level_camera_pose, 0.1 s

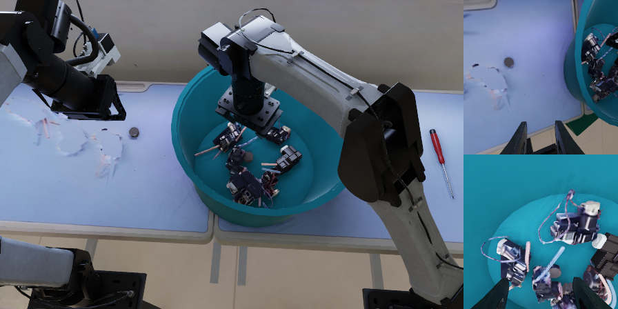R 14 647 408, 2 100 3, 84 0 -55, 68. L -232 540 373, 30 94 17, 94 -26 -23, 31. Camera 719, -3 88 47, 100 3 0
R503662352502600503584500445068 L442635343530594517594474477031

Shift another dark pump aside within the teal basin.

R498655343500600500599500485069
